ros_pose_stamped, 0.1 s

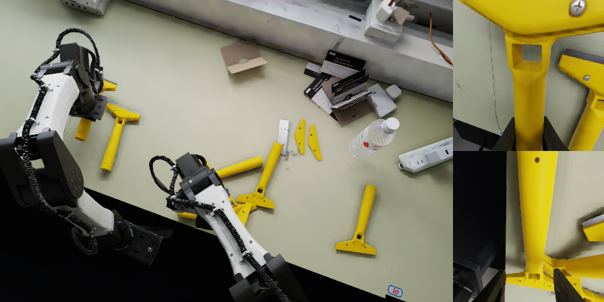R 150 11 59, -17 -16 -97, 95 23 -21, 49. L 267 454 62, -12 24 -96, 19 -95 -26, 26. Camera 138 -24 932, 21 9 -97, 39 -92 0
right_pose: {position: {x: 0.1497, y: 0.0105, z: 0.0590}, orientation: {x: -0.609, y: -0.784, z: 0.117, w: 0.018}}
right_gripper: {position: 0.0494}
left_pose: {position: {x: 0.2671, y: 0.4539, z: 0.0623}, orientation: {x: -0.986, y: -0.100, z: 0.048, w: 0.124}}
left_gripper: {position: 0.0258}

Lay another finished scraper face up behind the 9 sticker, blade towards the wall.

right_pose: {position: {x: 0.1464, y: 0.0159, z: 0.0283}, orientation: {x: -0.614, y: -0.783, z: 0.092, w: 0.027}}
right_gripper: {position: 0.0496}
left_pose: {position: {x: 0.2665, y: 0.4550, z: 0.0307}, orientation: {x: -0.990, y: -0.098, z: 0.026, w: 0.093}}
left_gripper: {position: 0.0000}
